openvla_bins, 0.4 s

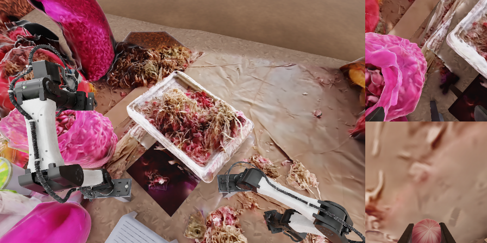R 475 561 1022, 0 50 86, 18 85 -50, 26. L -397 -70 731, 1 5 100, 100 -1 -1, 94. Camera 1244, -1 -50 -86

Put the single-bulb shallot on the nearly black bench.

128 128 128 128 128 128 58 128 128 128 128 128 128 255
